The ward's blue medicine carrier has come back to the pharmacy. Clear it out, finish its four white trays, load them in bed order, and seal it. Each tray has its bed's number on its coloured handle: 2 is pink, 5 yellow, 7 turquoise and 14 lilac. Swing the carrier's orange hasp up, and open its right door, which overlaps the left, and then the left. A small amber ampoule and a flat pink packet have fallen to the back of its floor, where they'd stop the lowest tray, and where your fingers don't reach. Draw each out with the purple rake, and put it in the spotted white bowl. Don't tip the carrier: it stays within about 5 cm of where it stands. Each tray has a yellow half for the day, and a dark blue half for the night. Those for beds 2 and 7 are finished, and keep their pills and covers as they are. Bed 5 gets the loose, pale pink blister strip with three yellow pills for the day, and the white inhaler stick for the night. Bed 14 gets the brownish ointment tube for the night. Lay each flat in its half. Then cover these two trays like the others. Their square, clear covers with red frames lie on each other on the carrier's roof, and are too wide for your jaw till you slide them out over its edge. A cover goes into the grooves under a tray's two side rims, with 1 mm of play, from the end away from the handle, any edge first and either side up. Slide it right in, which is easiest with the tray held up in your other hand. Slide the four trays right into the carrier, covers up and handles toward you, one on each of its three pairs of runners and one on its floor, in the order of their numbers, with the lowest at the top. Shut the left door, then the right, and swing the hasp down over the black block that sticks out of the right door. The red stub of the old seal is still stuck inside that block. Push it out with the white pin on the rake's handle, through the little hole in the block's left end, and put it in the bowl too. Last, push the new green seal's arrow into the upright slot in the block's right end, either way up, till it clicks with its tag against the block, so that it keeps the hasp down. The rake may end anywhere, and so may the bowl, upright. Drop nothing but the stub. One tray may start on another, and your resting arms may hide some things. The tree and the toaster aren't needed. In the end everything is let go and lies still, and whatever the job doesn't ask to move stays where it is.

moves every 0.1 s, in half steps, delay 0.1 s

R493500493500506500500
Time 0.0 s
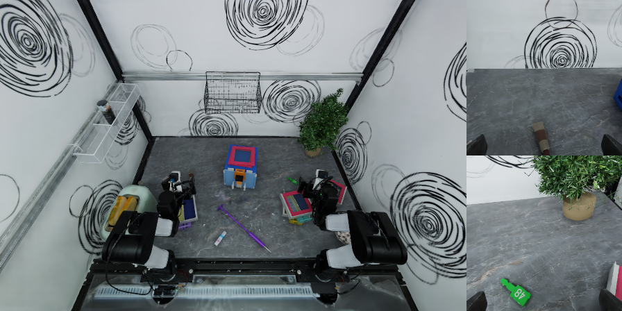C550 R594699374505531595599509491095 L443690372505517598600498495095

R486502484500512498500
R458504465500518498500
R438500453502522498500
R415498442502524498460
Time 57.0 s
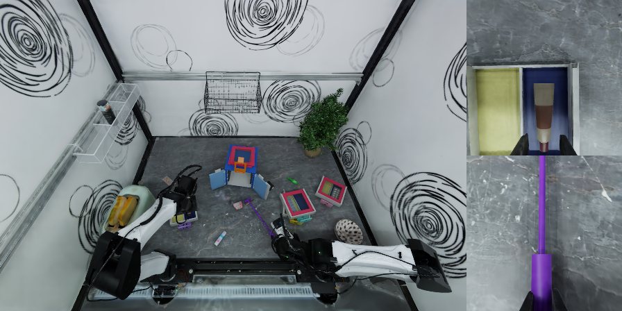C550 R546717308469581550587504549016 L448709344490594531597503523025

R504506496
R504506496
R504506496
R504506496
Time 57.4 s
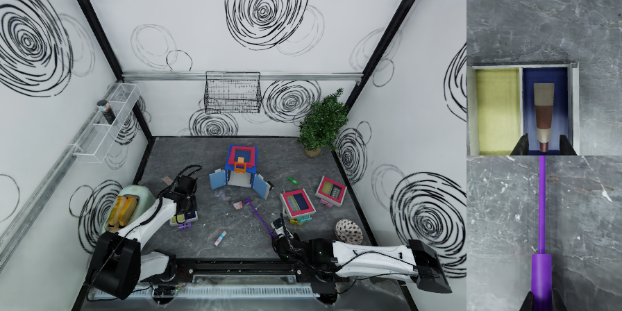C550 R546717308469581550587503550016 L448709344490594531597503523025

R502506496
R502504496
R502504498
R502504498
R502504498
R502504498
R502502498
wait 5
R502482498502500500490
R502462498504498502490
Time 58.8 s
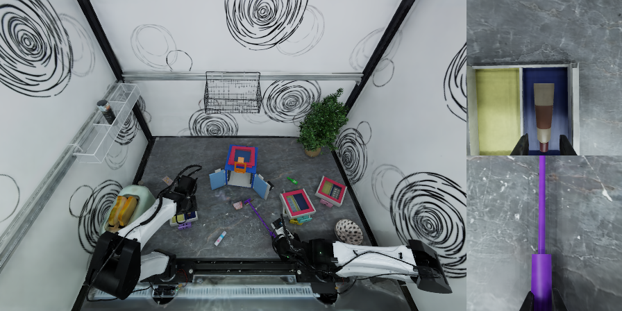C550 R546717308468581550587503550016 L448709344490594531597503523025

R502434502509500505490
R498410504513500509490
R488410516516496512490
R481422526518492514490
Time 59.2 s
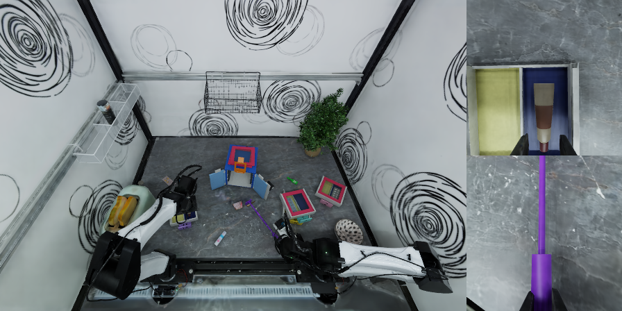C550 R548712306468582548585503552016 L448709344490594531597503523025

R470450538515472510490
R457466543513452509490
R418464540518410516490
R381460530525372523490
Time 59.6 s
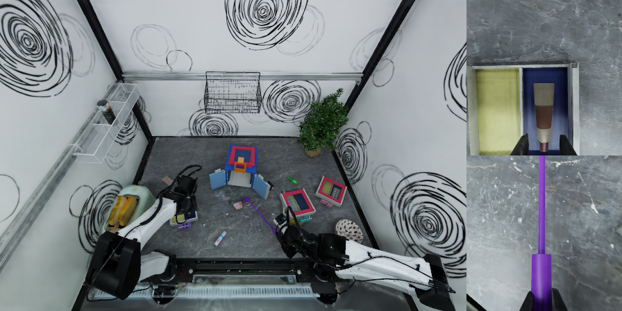C550 R548709310464583544580503560016 L448709344490594531597503523025

R385468532525380521490
R400468540527400523490
R419468546531434527490
R437480548531460525490
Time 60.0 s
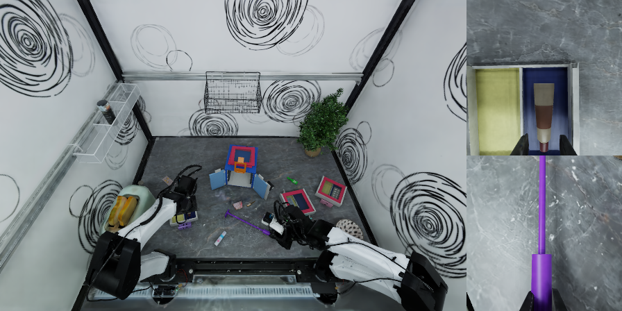C550 R540715313449584519547509588016 L448709344490594531597503523025

R458498535526478519490
R475518525518490512490
R481506524515494510490
R485494524515498508490
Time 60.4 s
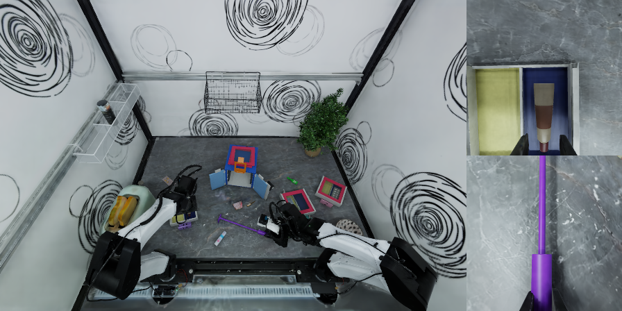C550 R536718314444581515535508593016 L448709344490594531597503523025

R489490523515500508490
R487492524515500508490
R490498521515500506490
R492504519513500505490
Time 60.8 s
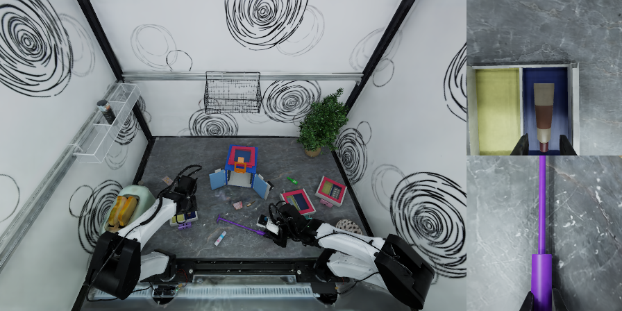C550 R535720315442580515534507594016 L448709344490594531597503523025

R494500519510500503490
R496498517510500501490
R498496516510502501490
R498496516510502501490
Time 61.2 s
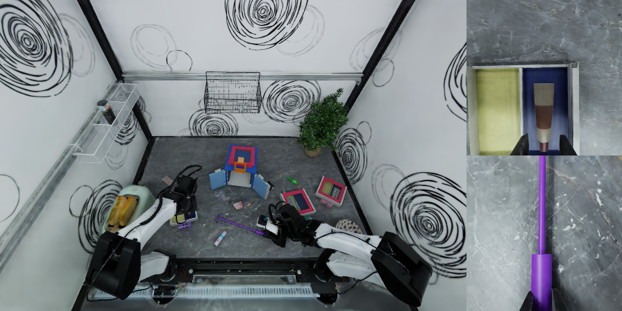C550 R535721315440579516534507594016 L448709344490594531597503523025

R498496516510502501490
R498496516510502501490
R498496516508502501490
R500496516510502501490
R500496514508502499490
R500498514508502499490
R499498506508500499490
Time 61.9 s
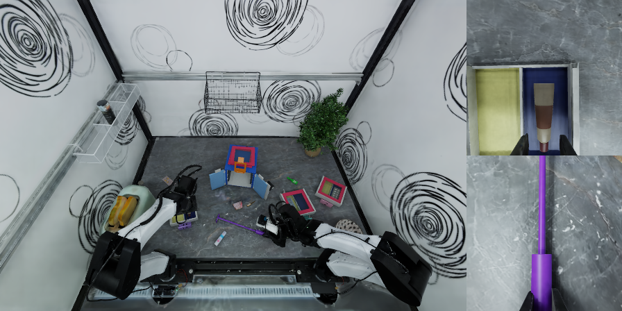C550 R534721315440578516534507594016 L448709344490594531597503523025

R500500496508500499490
R499500494506500499523
R500500498506502499523
R500500500502502500519
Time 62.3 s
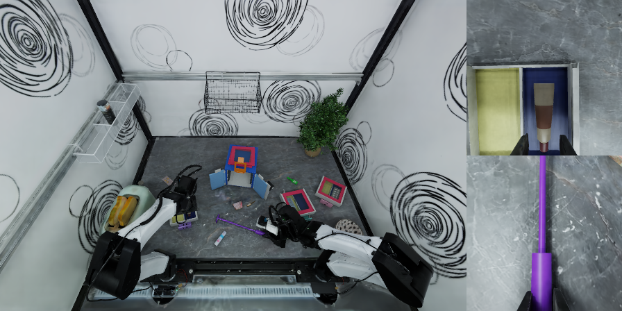C550 R534721315440578518533504594019 L448709344490594531597503523025

R496494502
R496494502
R496494502
R496494502
R496494502
